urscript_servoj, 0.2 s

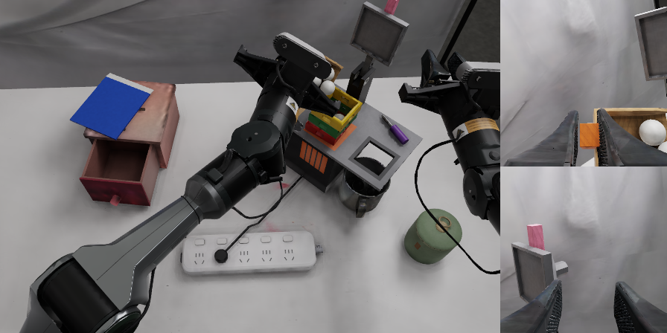R joints -16 88 -57 -6 -22 15, 482 -286 347, 100 6 -4, 5 -99 -16, 38. L joints -44 123 -112 74 27 -58, 508 -78 332, 93 -31 -20, -36 -87 -34, 14. Camera 8 6 847, 51 -1 -86, -2 -100 0
servoj([-0.2820, 1.5317, -1.0005, -0.1053, -0.3901, 0.2547]) # right
rq_move(157) # right
servoj([-0.7611, 2.1515, -1.9517, 1.2892, 0.4686, -1.0106]) # left
rq_move(220) # left

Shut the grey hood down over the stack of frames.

servoj([-0.2976, 1.6087, -1.1134, -0.2713, -0.5170, 0.4649]) # right
rq_move(158) # right
servoj([-0.7863, 2.1784, -1.9827, 1.2891, 0.5206, -0.9382]) # left
rq_move(255) # left
